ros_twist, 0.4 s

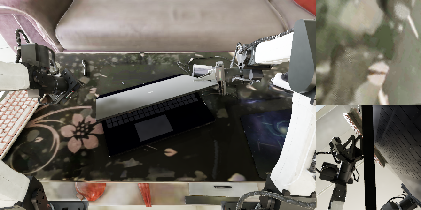R 394 -142 95, 8 96 -27, -54 -19 -82, 6. L 398 275 55, 60 -24 -77, 39 -74 54, 41. Camera -81 -12 562, 62 1 -78, 0 -100 -1

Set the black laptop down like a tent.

right_twist: {linear: {x: 0.000, y: 0.000, z: 0.000}, angular: {x: 0.00, y: 0.00, z: 0.01}}
right_gripper: {position: 0.000}
left_twist: {linear: {x: -0.137, y: -0.027, z: 0.024}, angular: {x: -0.66, y: 0.02, z: 0.21}}
left_gripper: {position: 0.042}
